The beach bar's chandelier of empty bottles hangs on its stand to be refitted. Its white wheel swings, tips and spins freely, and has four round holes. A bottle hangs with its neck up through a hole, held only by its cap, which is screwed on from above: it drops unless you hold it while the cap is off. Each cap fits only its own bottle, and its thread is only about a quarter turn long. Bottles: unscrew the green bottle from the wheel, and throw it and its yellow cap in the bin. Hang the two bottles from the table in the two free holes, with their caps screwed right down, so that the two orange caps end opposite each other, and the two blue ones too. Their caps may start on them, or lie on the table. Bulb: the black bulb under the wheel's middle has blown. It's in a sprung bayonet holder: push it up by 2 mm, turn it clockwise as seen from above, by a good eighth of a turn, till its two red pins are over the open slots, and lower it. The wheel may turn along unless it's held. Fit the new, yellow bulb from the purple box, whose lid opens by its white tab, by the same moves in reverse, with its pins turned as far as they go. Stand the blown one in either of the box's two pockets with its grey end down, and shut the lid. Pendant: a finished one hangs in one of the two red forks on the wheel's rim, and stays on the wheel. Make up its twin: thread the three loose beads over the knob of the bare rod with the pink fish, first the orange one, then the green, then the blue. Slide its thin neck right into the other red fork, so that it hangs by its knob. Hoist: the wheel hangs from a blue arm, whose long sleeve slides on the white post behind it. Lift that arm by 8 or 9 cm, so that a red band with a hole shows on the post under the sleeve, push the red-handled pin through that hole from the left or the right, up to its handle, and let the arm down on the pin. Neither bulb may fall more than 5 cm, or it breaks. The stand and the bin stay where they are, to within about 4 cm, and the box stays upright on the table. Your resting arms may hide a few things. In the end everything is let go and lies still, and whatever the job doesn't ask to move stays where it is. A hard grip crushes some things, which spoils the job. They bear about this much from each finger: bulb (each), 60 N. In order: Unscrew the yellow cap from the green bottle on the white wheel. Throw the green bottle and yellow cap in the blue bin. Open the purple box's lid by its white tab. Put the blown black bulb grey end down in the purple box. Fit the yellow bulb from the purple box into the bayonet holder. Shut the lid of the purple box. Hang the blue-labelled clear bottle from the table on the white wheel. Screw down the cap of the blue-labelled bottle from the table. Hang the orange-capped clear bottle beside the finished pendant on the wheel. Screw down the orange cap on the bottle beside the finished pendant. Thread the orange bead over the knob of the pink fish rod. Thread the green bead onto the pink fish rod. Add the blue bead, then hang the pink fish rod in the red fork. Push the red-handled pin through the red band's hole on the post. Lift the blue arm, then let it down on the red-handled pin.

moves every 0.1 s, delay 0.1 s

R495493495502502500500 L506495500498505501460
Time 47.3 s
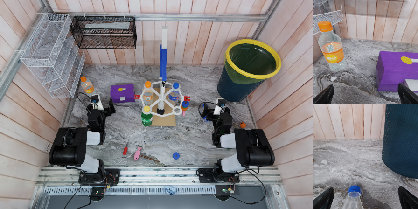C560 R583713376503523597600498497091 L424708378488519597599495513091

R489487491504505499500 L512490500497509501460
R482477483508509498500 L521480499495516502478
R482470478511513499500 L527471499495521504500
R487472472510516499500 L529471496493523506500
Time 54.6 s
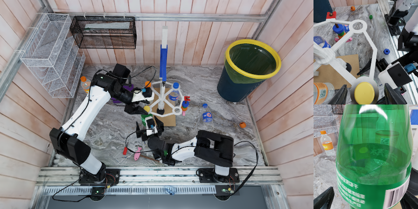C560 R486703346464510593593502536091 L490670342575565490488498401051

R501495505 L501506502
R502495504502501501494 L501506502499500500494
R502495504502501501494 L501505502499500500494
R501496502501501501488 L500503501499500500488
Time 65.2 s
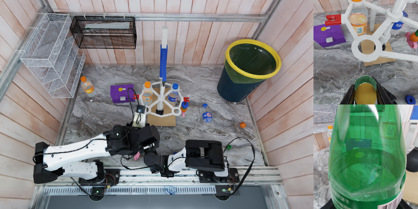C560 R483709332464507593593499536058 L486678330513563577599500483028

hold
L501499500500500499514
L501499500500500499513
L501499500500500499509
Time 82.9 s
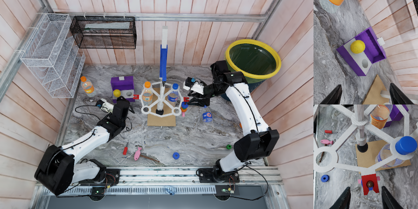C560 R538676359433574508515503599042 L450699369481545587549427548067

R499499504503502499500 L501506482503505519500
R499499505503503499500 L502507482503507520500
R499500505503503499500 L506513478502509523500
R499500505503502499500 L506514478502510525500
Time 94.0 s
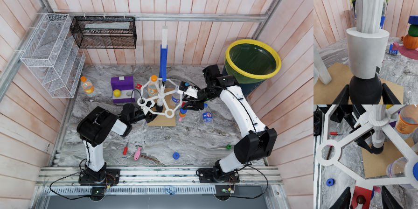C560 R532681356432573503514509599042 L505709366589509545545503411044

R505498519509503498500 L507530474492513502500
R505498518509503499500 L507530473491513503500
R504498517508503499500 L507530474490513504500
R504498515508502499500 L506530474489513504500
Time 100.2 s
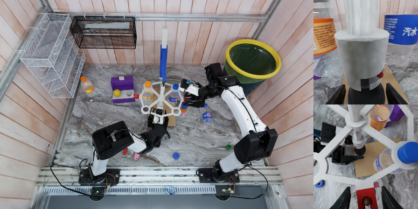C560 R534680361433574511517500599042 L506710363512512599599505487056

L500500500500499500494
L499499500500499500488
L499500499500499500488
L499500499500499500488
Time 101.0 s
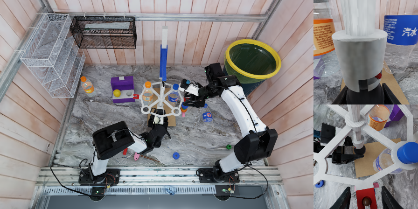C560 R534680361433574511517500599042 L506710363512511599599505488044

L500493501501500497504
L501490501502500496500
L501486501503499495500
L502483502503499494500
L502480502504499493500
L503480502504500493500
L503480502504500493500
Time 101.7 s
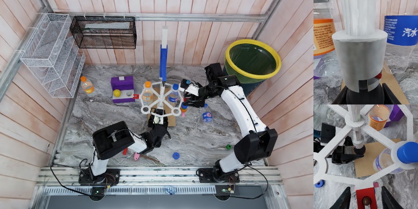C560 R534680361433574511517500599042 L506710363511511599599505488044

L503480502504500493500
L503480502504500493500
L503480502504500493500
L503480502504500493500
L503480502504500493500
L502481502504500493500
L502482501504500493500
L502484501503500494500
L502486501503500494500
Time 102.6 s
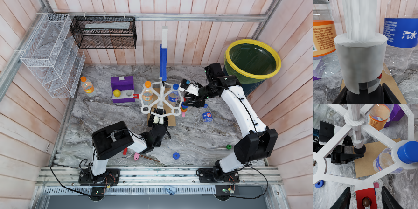C560 R534680361433574511517500599042 L506709363511510599599504488044

L501488501503500495500
L501490501502500495500
L501493501502500496500
L500495501501500497500
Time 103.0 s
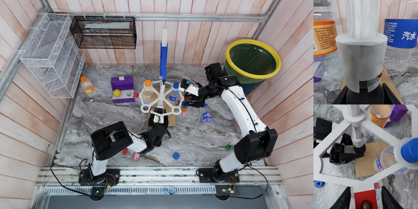C560 R534680361433574511517500599042 L506706364512509599599502488044

L500497501
hold
hold
hold
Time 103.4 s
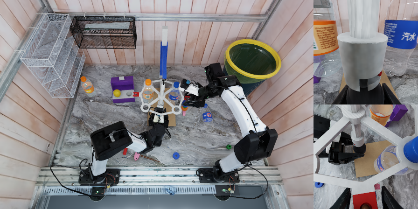C560 R534680361433574511517500599042 L507705364512507599599501488044

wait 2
L500501500499504500500
L501501499499509500500
L501502499499515501500
L499505499499518503500
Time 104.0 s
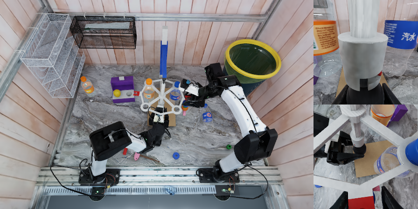C560 R534680361433574511517500599042 L508704363517507598599498483044

L499507499499520504500
R502500502 L501507498499522505500
R503499504 L503508496498524504500
R503500504 L503509495498525505500
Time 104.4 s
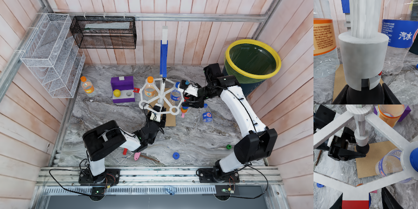C560 R533680360433574510515501599042 L507703364533508594594499467044

R503499504 L504511494498525505500
R503500504 L505513493498526505500
R503500504 L505514491498526505500
R501500502 L504516491498526505500
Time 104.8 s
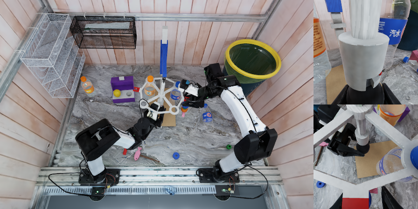C560 R533680360433573510516501599042 L508703364552509585585499448044

L504517489498527506500
L504518488497527506500
L504519487497527505500
L504521486497527505500
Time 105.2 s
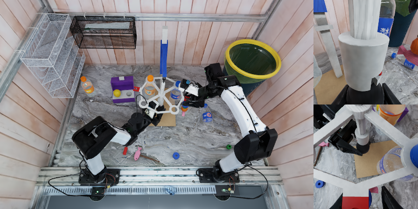C560 R533680361433573511516500599042 L508703364569509572572499431044

L504522485497527505500
L504523486496528505500
L505525487496527505500
L506526488496526505500
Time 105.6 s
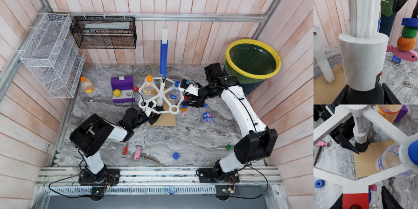C560 R533680361433573511516500599042 L507702363582508556556499417044

L506529487495520505500
L505531486495515506500
L504534486494510506500
L503536488495507506500
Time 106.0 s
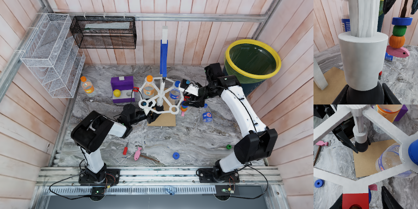C560 R534680361434574512517500599042 L507703362589508545545500411044

L501537490496505506500
L500539490496504506500
L500539490496504506500
L499540489495504506500
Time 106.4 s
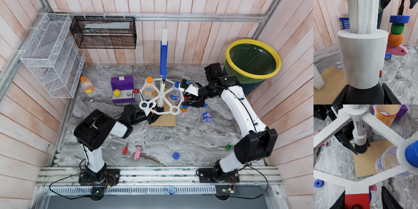C560 R534680361434574512517500599042 L508705362590507544544500410044

L498539489495504506500
L498539488495504506500
L498541488494504507500
L497540487494504507500
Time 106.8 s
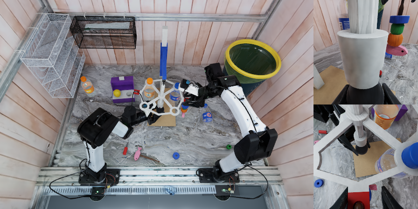C560 R534680361434574512517500599042 L508707362590506544544500410044

L497538487494504507500
L497536487494504507500
L497535487494504507500
L498534487494504507500
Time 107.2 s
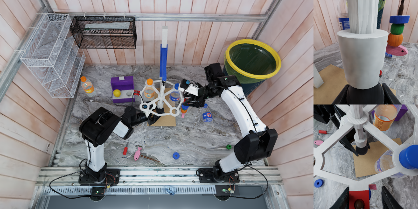C560 R534680361434574512517500599042 L508709362590506544544500410044

L498534487494504507500
L498531489494503507500
L498526491494502506500
L498521494495501505500
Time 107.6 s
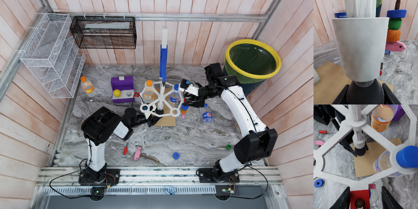C560 R534680361434574512517500599042 L508712360591508542542500409044

L499516496496501504500
L499512498496500503500
L499508499497500502500
L499505500497500501500
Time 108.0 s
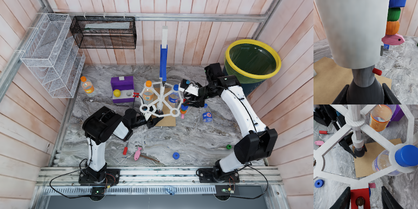C560 R534680361433574511517500599042 L507716359591512540541499409044

L500503500
hold
hold
hold
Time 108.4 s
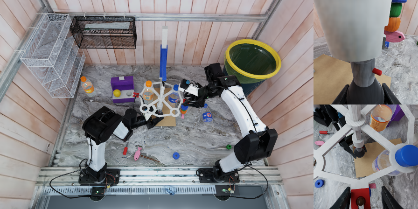C560 R534680361433574511517500599042 L507717359591514540541498409044

hold
hold
R509490499500500500510 L487498495
R518480497500500500510 L474497489
R515474488502497498496 L467495477501502500500
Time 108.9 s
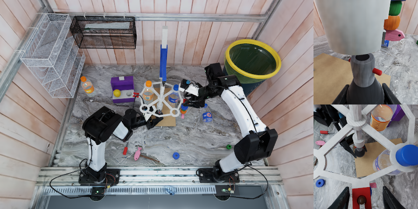C560 R534679361433574511517500599048 L505719358590516540541496409044

R507476479502494496491 L470483470505505498500
R500483472501491495494 L480475470509508497500
R491487466502489494500 L494474467511512497500
R485491463504487492500 L505477464511515497500
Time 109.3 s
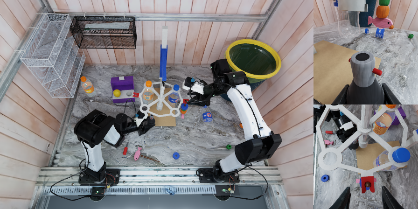C560 R536671356433574510512497599043 L495720349591518537539493408044

R480494460505486491500 L512479458510517497500
R488497473505491492500 L511483468508514497500
R490500476505492491500 L511480467508514497500
R489503474505492490500 L511478467508514496500
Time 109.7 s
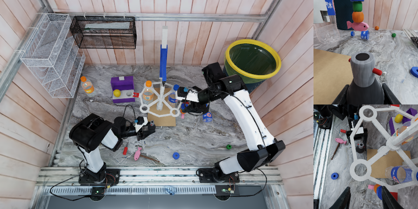C560 R529667344435576503496493600042 L497717339596516525526496404044

R485504468505489489500 L513476460508516496500
R490503476504493491500 L510483468505513497500
R493507477503494490500 L509484470504513497500
R491511476502494489500 L509483470503513497500
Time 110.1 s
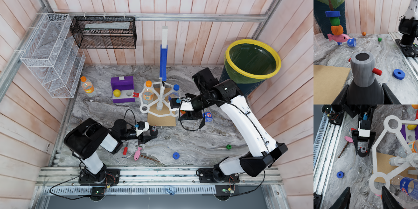C560 R523666334440580498482489598042 L500711329599511513513500401044

R486514469502491488500 L511480464503515497500
R491513477502494490500 L508483470503512498500
R491518480502496490500 L507484473502512498500
R490522481501496490500 L507486475501512499500
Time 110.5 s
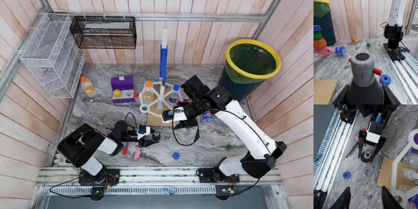C560 R517668324446584491469489594042 L503705321600507500500504400044

R487524480501495490500 L509484474502513498500
R487521485501496492500 L509482477502512498500
R491517495502499493500 L507485486503508498500
R491518499502500494500 L507485490503507498500
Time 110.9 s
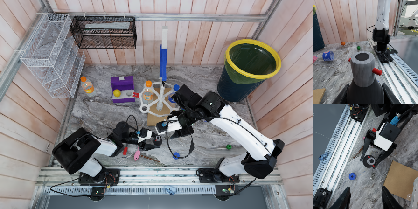C560 R513672315452586486460492591042 L505702313599506488488504401044

R491519500501500494500 L506487492503506498500
R490519500501500494500 L507486492503506498500
R491518501501500495500 L506486493504505497500
R492517502501500495500 L505486494504505497500
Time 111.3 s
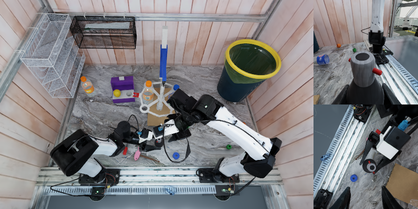C560 R511674312454587484457494590042 L506700311598506483483504402044

R493517502501500495500 L505486495504504498500
R492517501502500495500 L505486495504504498500
R492517501502500495500 L505486494504504497500
R494516502502501496500 L504488495503504498500
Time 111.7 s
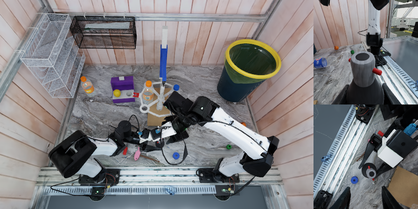C560 R509675310455588483455495589042 L507698310598505480480505402044

R496514506502502496500 L503490497503503498500
R498513507502502496500 L503490499503502498500
R498511507502502496500 L503491499503501498500
R498512507502502496500 L503491499503501498500
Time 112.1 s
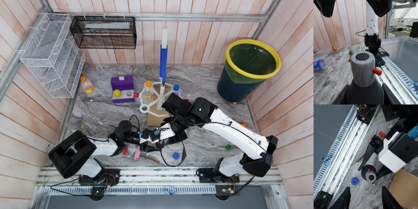C560 R508676310456588482454495589042 L507698309598505478478505403044

R498512507502502496500 L503491499503501498500
R499510505501501497500 L502492500503501498500
R499507503 L501495500
R500502502
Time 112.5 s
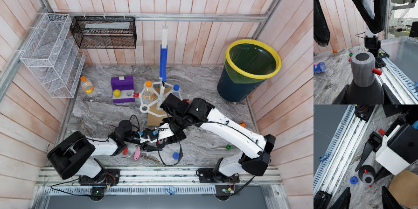C560 R508678311458589484455495589042 L508696309597504478477507403044

hold
hold
hold
R498506499499499500500
R496510498498497500500
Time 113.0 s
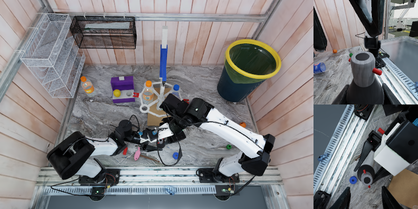C560 R508679311458589484455495589042 L508696309597504477477508403044

R494513498498496500500
R494508498498496500500
R494505497498496501500
R494504496498496502500
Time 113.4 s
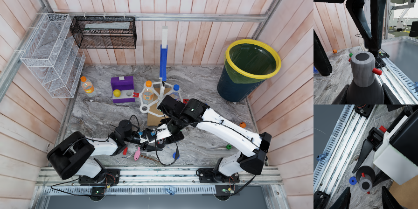C560 R507683312460590483454497589042 L508696309597504477477508403044

R494505495498495502500
R494506494497495502500
R494507493497494502500
R495504493497495502500
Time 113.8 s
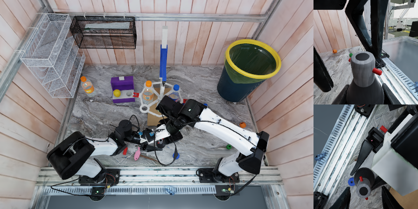C560 R506685312461590482453497588042 L508696309597504477477508403044

R496501494497496503500
R496499494497497503500
R497498494497497502500
R498498495498497502500
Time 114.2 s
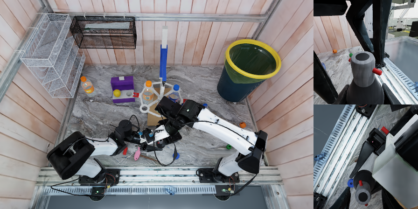C560 R505686312461590481451498587042 L508696309597504477477508403044

R499498495498497502494
R499498495498498502494
R499498496498498501488
R500499498499499501488
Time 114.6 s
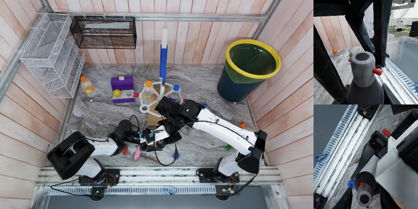C560 R504686311460589479450498586035 L508696309597504477477508403044

R501499499500500500488
R501500500500500500488
R501500500500500500488
R501500500500500500489
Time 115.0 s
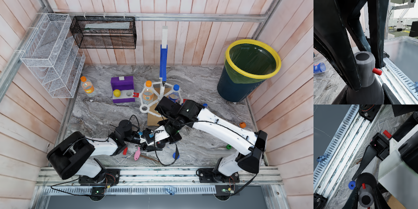C560 R504686310460589477449499586020 L508696309597504477477508403044

R501500500500500500494
R501500500500500500494
R501500500500500500494
R501500500500500500504
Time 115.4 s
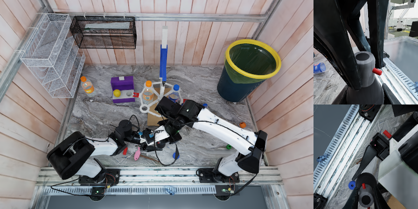C560 R504686310460589477449499586020 L508696309597504477477508403044

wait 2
L500499500500500500517
L500500500500500500517
L500500500500500500511
R499498500
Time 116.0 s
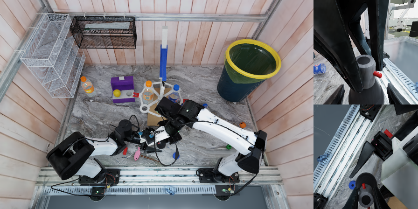C560 R505686310460589477449499586020 L508695309597504477477508403060

R499497501
R499498501
R499498501 L487501503499500501507
R499497500 L475501505499500501507
R499498500 L464495507493498502500
R499498500 L460495505486497505500
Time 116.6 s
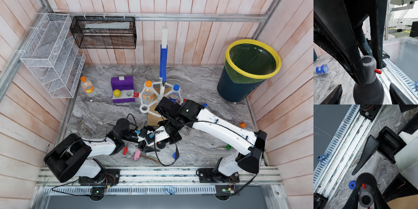C560 R505687310460589477449499586020 L505693311598502478478510403066

R499495501504499503500 L467495500478497507500
R499492501507497506500 L474497498472497509500
R499488501512494511500 L480500497468497510500
R500487501515492514500 L482498499466495511500
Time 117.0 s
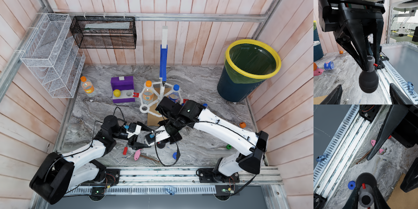C560 R504685310458588479448496585020 L495686312599501483483501401066

R499488502518491516500 L483494500467494510500
R497489504520490516500 L484493499467493509500
R494490506521490517500 L484496497466493508500
R492490508522490517500 L485497495466492508500
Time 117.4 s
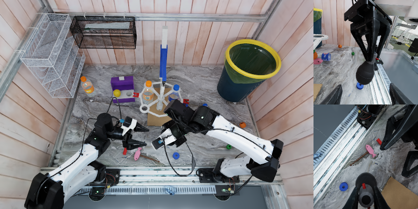C560 R506680308446583486443476578020 L490680312599503489490478403066

R491490509523491517500 L486495495466492508500
R491489509523491518500 L487494495467492507500
R490489509524492519500 L488495495467491507500
R489488509524492519500 L489498495467490508500
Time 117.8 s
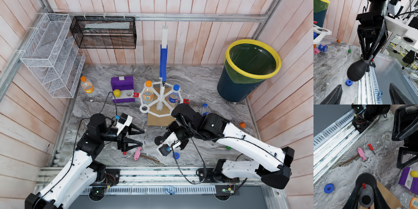C560 R506678308434575493441454566020 L486674309600505494496456410066

R487487510525493519500 L490499495467489508500
R486485511525493520500 L490498495468489508500
R486486511525493520500 L491499496468488507500
R486485510525493521500 L491499496469488507500
